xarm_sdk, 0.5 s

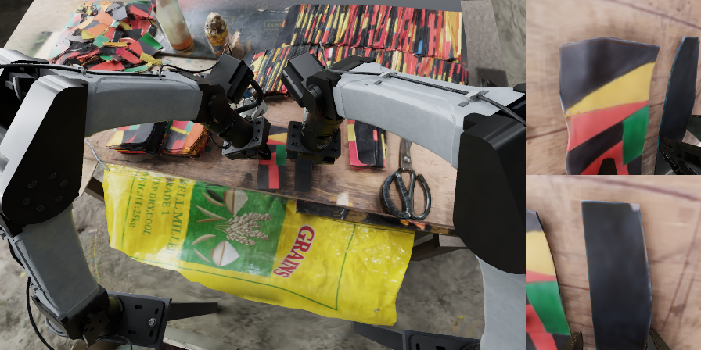R 348 -21 17, 0 16 -99, 1 -99 -16, 47. L 352 60 15, 0 -53 -85, 1 -85 53, 0. Camera 60 0 576, 40 11 -91, 12 -99 -7
right.set_servo_cartesian([348.4, -20.6, 17.0, -171.0, -0.1, 0.7])
right.set_gripper_position(434)
left.set_servo_cartesian([351.7, 60.4, 15.2, 147.8, 0.3, 0.3])
left.set_gripper_position(0)

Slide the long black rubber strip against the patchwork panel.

right.set_servo_cartesian([347.1, -25.2, 14.1, -165.3, 0.9, 1.2])
right.set_gripper_position(431)
left.set_servo_cartesian([346.7, 62.6, 10.6, 148.8, 1.2, 0.3])
